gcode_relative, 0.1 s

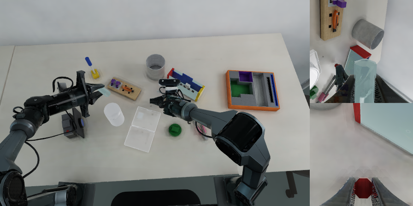R 369 -80 40, 49 -4 -87, -8 -100 0, 20. L 353 181 197, 54 -65 -54, 63 -12 77, 22. Camera 10 -5 860, 39 -1 -92, -5 -100 -1

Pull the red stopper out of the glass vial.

T1 G91 G1 X0.1 Y0.1 Z-2.1 A0.0 B0.0 C0.0 S0.0
T2 G91 G1 X0.0 Y0.0 Z0.0 A0.0 B0.0 C0.0 S0.0
